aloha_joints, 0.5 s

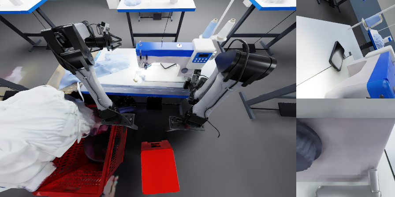R joints -17 113 7 84 -16 -7, 331 -270 32, 93 0 -36, 0 -100 0, 0. L joints 22 124 106 -57 77 16, 478 240 212, 41 -88 -23, -37 -40 84, 42. Camera -84 -2 561, 40 6 -91, 7 -100 -3
[0.386, 2.169, 1.859, -0.994, 1.341, 0.276, 0.45, -0.305, 1.964, 0.122, 1.466, -0.286, -0.128, 0.00]

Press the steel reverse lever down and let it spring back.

[0.386, 2.169, 1.859, -0.994, 1.341, 0.276, 0.46, -0.293, 1.985, 0.145, 1.482, -0.276, -0.121, 0.00]
